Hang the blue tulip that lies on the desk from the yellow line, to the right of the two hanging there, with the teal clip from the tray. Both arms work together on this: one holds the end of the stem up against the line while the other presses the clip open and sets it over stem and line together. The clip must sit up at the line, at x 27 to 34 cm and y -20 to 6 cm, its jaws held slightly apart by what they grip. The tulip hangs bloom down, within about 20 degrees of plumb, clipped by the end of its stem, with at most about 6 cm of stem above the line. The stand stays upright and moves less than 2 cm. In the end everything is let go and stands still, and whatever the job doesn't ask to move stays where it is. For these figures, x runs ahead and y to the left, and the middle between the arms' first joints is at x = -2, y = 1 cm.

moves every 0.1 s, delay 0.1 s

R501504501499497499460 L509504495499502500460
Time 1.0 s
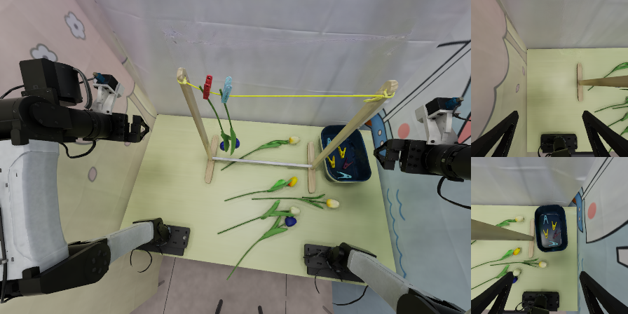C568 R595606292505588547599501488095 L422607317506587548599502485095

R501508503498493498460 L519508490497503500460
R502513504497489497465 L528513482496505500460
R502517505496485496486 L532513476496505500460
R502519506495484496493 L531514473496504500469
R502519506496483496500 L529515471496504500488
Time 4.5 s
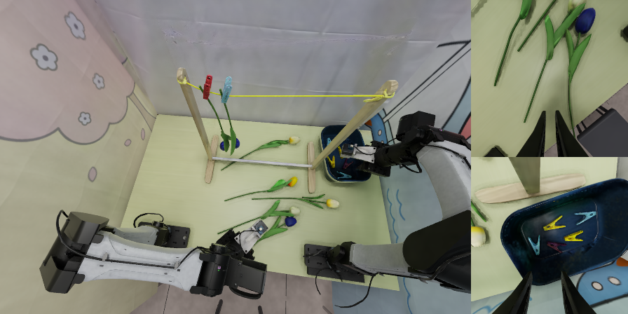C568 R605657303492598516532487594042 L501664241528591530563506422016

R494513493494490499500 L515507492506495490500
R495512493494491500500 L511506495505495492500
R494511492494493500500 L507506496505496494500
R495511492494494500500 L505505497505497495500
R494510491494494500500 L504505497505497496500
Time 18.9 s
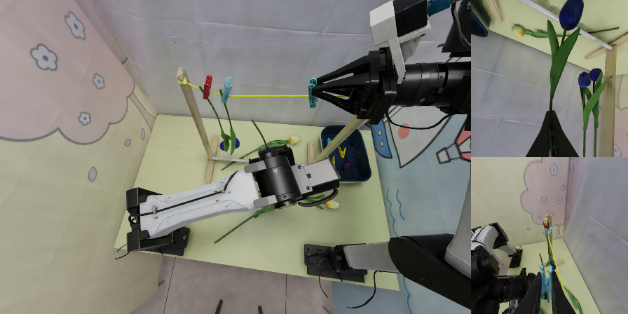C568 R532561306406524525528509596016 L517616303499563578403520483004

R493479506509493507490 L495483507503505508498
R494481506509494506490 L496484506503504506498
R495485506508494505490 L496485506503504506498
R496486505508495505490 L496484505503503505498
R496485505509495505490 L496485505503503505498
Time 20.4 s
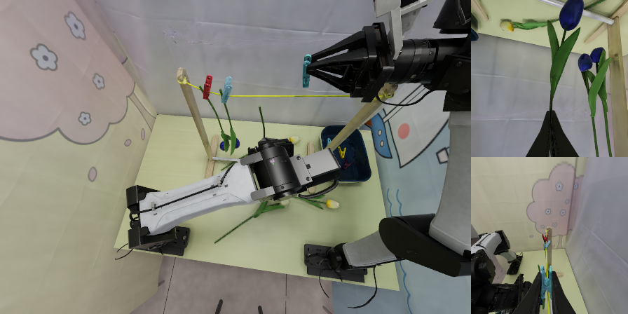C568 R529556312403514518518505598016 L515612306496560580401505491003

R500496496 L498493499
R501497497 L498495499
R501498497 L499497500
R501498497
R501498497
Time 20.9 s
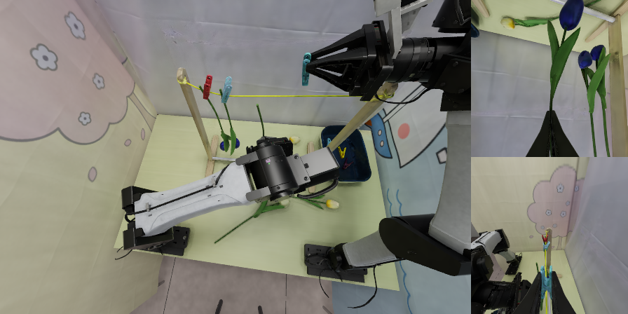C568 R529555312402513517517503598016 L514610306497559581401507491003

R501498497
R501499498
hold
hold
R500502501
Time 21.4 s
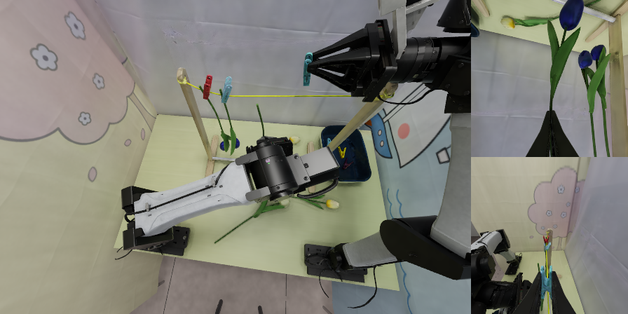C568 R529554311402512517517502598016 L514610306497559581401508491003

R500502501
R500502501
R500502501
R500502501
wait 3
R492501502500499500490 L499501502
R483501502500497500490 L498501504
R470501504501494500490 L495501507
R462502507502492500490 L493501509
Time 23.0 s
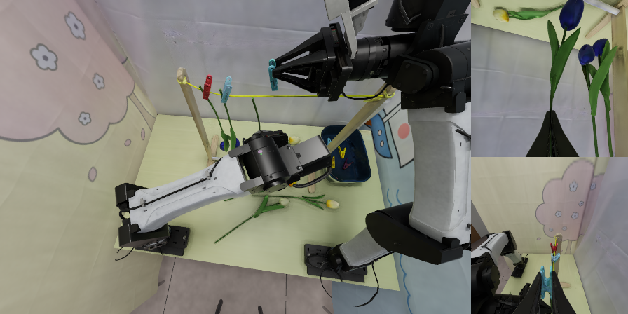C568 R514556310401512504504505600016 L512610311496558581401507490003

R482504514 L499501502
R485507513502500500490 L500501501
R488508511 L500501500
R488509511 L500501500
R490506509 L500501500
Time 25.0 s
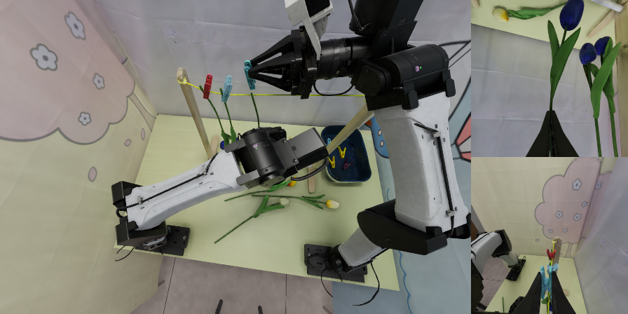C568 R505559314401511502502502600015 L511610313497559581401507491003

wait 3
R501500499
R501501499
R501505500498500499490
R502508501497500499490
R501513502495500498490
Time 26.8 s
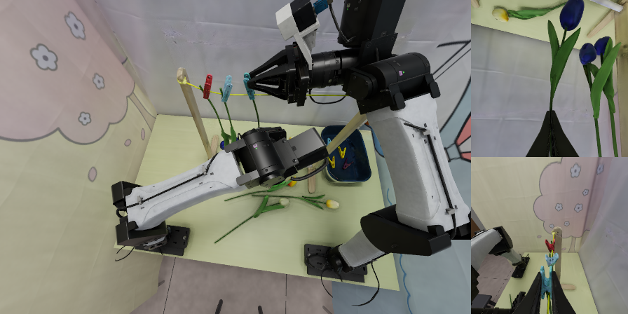C568 R505566315401515500502512599015 L511610313497559581401507491003

R502505501
R502504501
R501504501
R501504501
R501503501
R501503500
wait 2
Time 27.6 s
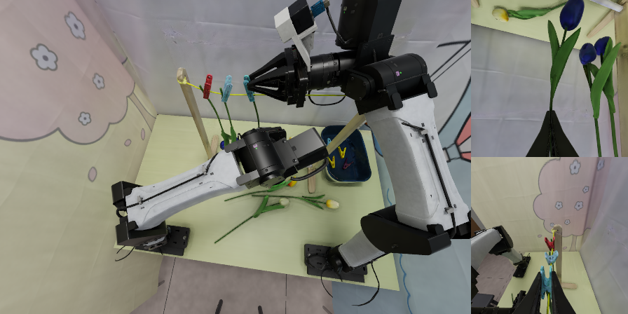C568 R505568315401515500502514599015 L511610313497559581401507491003

hold
hold
R500500500500500500530
R500500500500500500530
R500500500500500500524
hold
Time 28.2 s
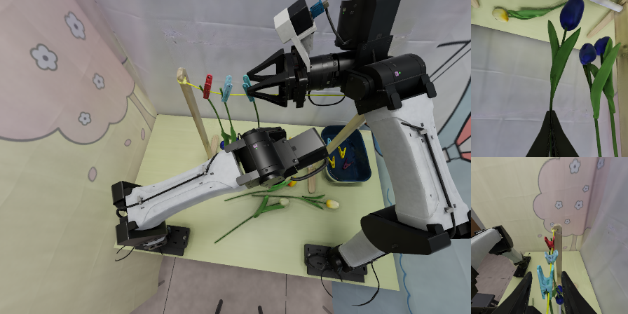C568 R505568315401515500502514599044 L511610313497559581401507491003

hold
hold
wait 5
R505496500 L500499497500500501540
R509494500 L500498494500500500540
R519486500502503501500 L499495486500500500528
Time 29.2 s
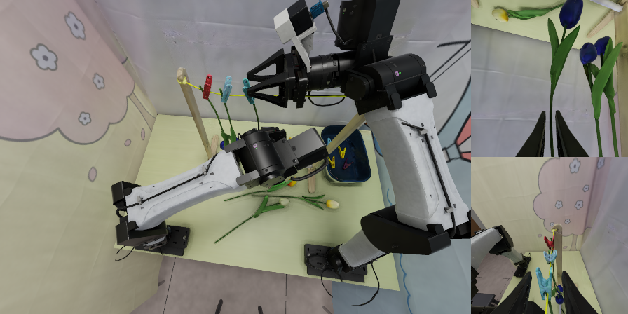C568 R505568315401516500502514599044 L511610313497559581401507491029

R524483501503506502500 L498493480
R521487502502505502500 L498492480
R516486499504507502500 L498490478
R511486499505508503500 L495490480
R509489501505509503500 L495490480
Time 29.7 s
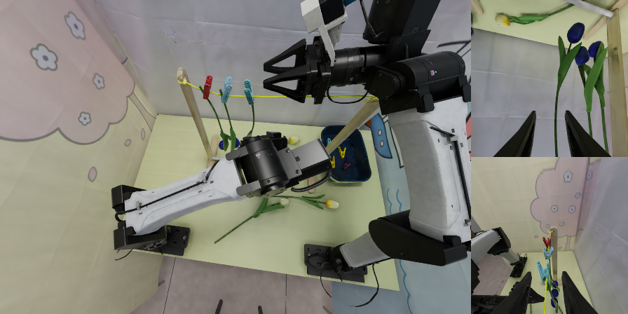C568 R512563314401514507509510599044 L511609308497559581401506491044

R509488505506509503500 L496492482
R508488508506509503500 L496493485
R507491510504508502500 L496494487
R506493509503508502500 L497495488
R506494509503508502500 L498496488
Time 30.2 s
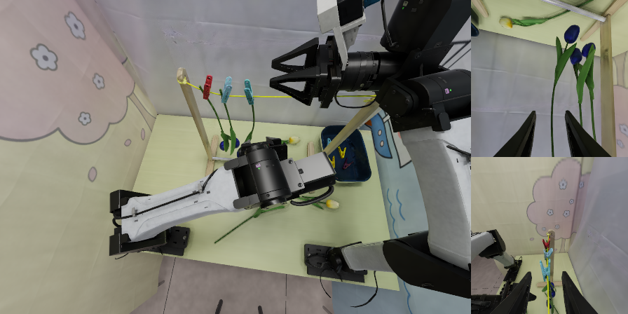C568 R515560313402511516516505598044 L510606303497559581401507491044

R506494507503508502500 L498495488
R505493507503507502500 L499498490
R504493506503505502500 L499500492
R503495507502504501500 L500501495
R503498507500503501500 L501501496
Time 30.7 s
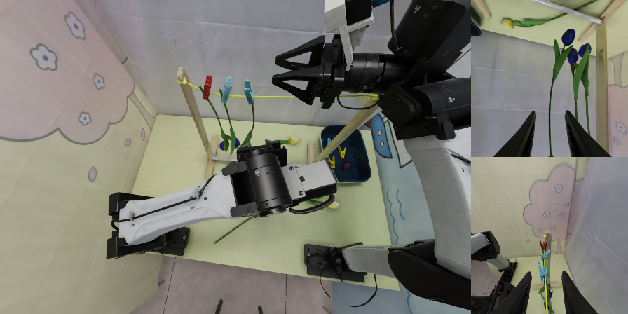C568 R516559313403509521521502598044 L509604300497559581401508491044

R502499507 L501501496
R502499506 L502501497
R501499505 L502502497
R501500504 L502503499
R501501503 L502504500
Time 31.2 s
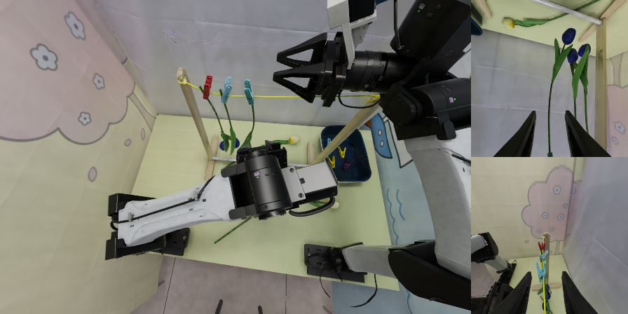C568 R517558314403508523523502597044 L509604299498559581401509491044

R500501502 L502504500
R500501501 L502504500
R499501501 L502503500
R499502501 L501502500
hold
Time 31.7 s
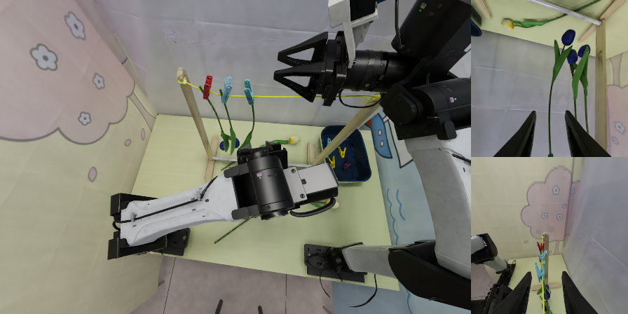C568 R517558315403508523524502597044 L509604299497559581401508490044

hold
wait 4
L500506498498498498476
L501512495497496495476
L501523489494492489487
L501534484491489484500
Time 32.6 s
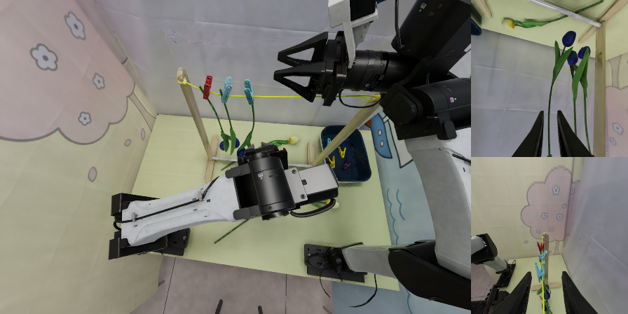C568 R517558315403508523524502597044 L509606299496559580401510488021

L500537481489486479500
L498533479489484475500
L497528478490483472500
L496527478490482472500
L497527478489481472500
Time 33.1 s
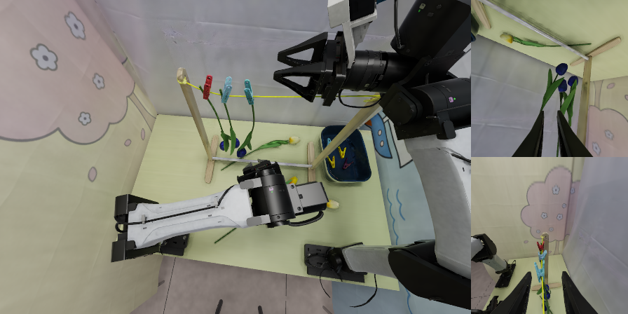C568 R517558315403508523524503597044 L508622292493568573407522471021

L499527478489481472500
L499526478489481473500
L500525477489481473500
L500523478488481473500
L501522478488480473500
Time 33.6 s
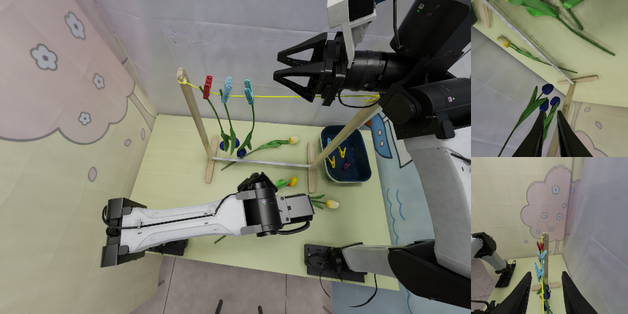C568 R517558315403508523524503597044 L506635285496576565423539449021

L502520478488480473500
L503519478488480473500
L504518478488481474500
L505517478487481474500
L506516478487481474500
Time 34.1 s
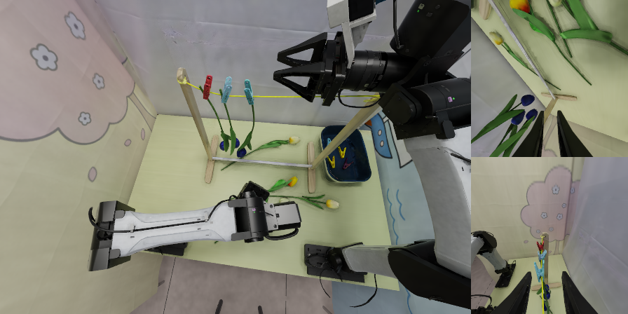C568 R517558315403508523524503597044 L504644278501583555448548429021

L506515478487481474500
L507514478487481474500
L508514479487480474500
L509513479487480475500
L509513480486480475500
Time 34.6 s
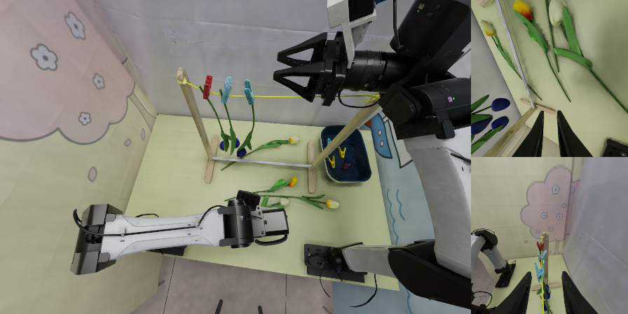C568 R517558315403508523524503597044 L503652271510588547477548415021

L509512480486480475500
L509511481486480475500
L510509481487481475500
L511509481487481475500
L511508482486481475500
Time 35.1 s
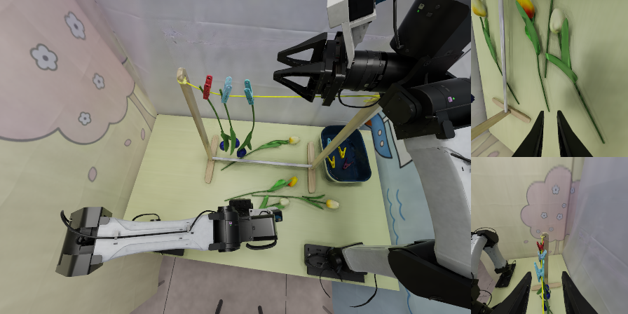C568 R517558315403508523524503597044 L503659265519590539508538408021

L511508483486480475500
L511507484486480476500
L511507484485481476500
L511508484485481476500
L511508485486483478500
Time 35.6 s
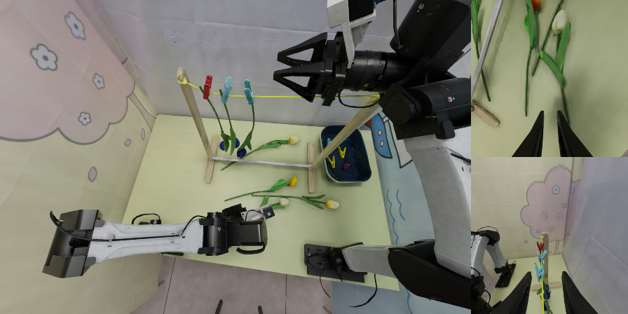C568 R517558315403508523524503597044 L502666260530590533536522409021

L512505487488486480500
L513503490491491484500
L513501493493495487500
L512501494494497490500
L510502495495498491500
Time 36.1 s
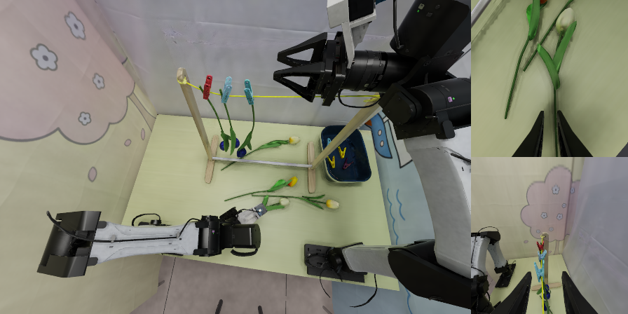C568 R517558315403508523524503597044 L502670258537588530551508414021

L507505495496499493500
L505507496496500494500
L506505496497500495500
L507502496497500495500
L506501496497501496500
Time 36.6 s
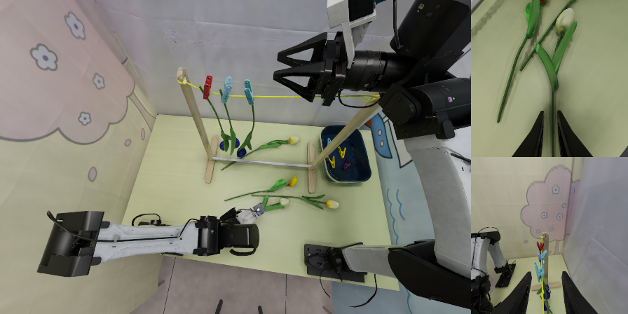C568 R517558315403508523524503597044 L503672257540587529553504415021

L505501496497501496500
L504501496498501497500
L504501496498501497500
L503500497498501498500
L503500498
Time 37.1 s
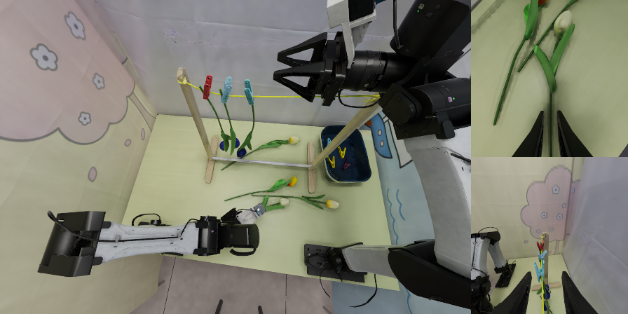C568 R517558315403508523524503597044 L504673257542586528553502415021

L502500499
L501500500
hold
hold
hold
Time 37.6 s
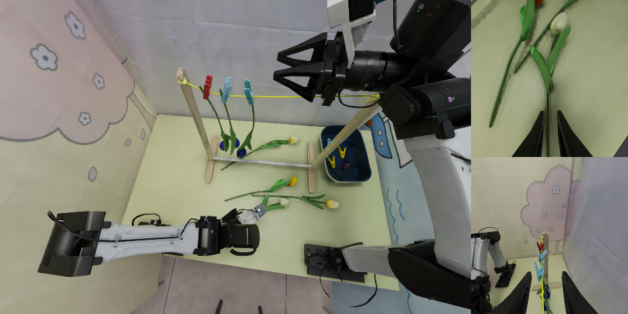C568 R517558315403508523524503597044 L505673256543586526552500415021

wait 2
L498503500
L497506500
L497506500
L499506500
L500506500
L500504500
L500505500
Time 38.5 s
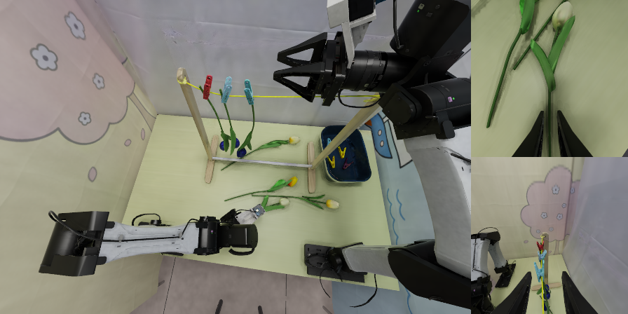C568 R517558315403508523524503597044 L503675256542587526552501415021

L501506500
L501505500
L501506500
L502506500
L503505500
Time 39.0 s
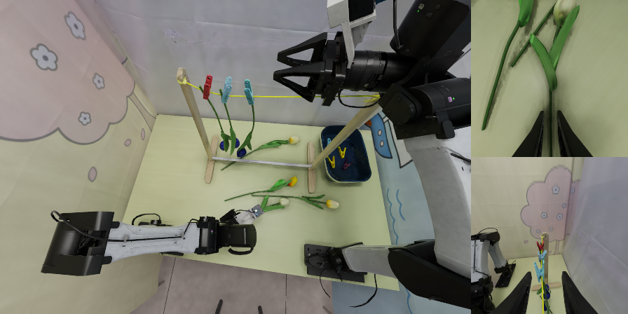C568 R517558315403508523524503597044 L503678256542587526552501415021

L502506500
L503505500
L502504500
L502505500
L502506500
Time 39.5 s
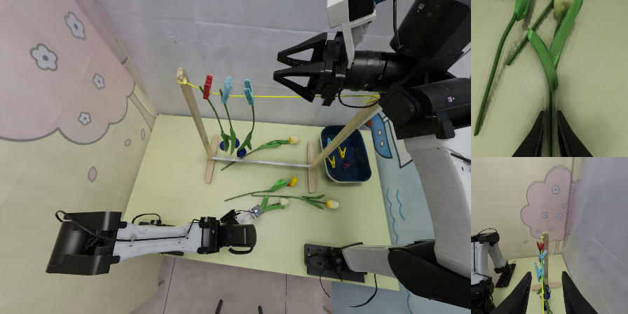C568 R517558315403508523524503597044 L503680256542587526552501415021

L502505500
L502506500
L500500500
L500500500500500500500
hold
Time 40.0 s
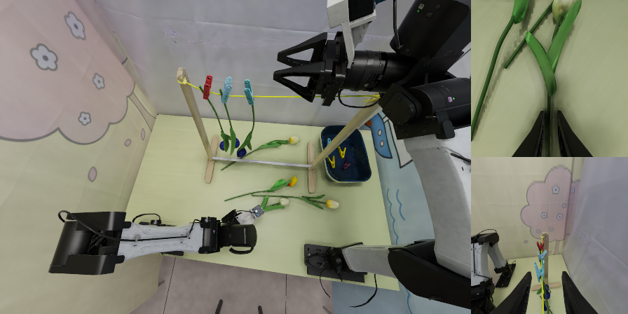C568 R517558315403508523524503597044 L504681256544586527553500415021

hold
L498501500500500501479
L499501500500500501479
L498502500500500501494
L499501500
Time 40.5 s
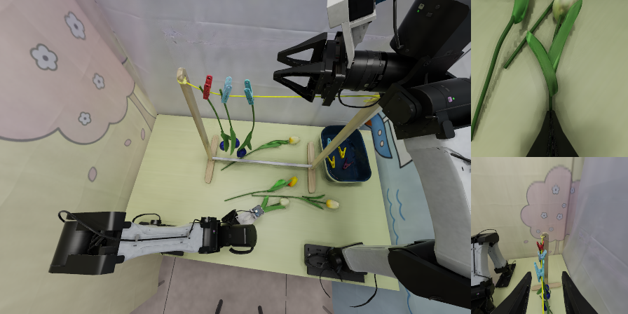C568 R517558315403508523524503597044 L504681256544586527553500415003

L499498500
L499495500
L501490500500502501498
L503485500500504500498
L508485501500509500498
L513486500500512499498
L517488502500514498498
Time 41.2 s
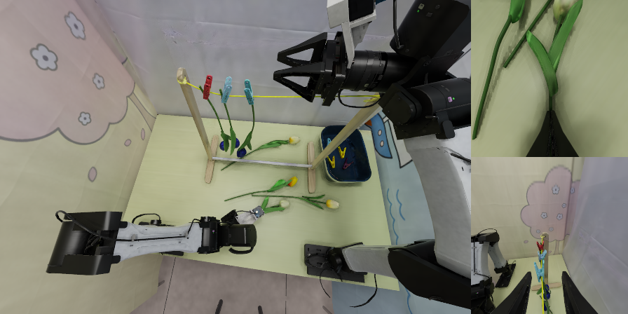C568 R517558315403508523524503597044 L503680256543587525549500413003

L520489502500515498498
L517491502500512497498
L517495501501510497498
L515498501501508497498
L516500501501507496498
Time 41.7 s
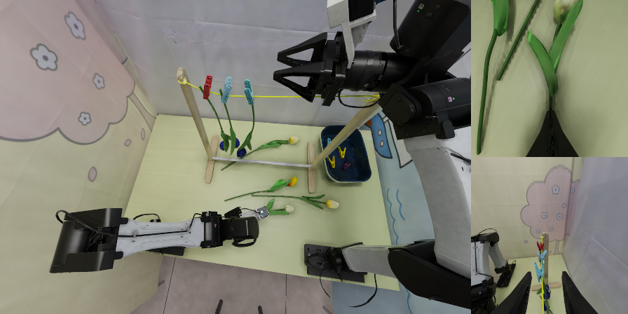C568 R517558315403508523524503597044 L506680256545588518537501407003

L513499502500505497498
L510500501500504497498
L508502501500503498498
L507502500
L505501501
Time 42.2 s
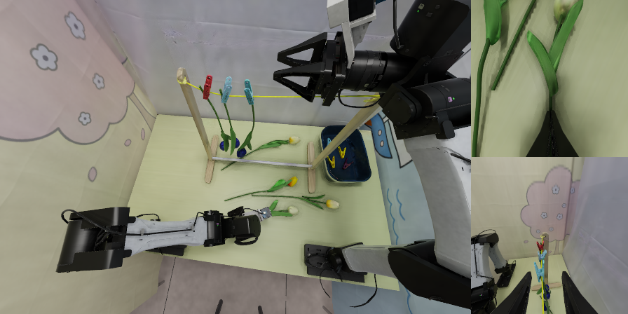C568 R517558315403508523524503597044 L508681256547586517533501406003

L504500501
L503500501
L503500501
L503500501
L503499501
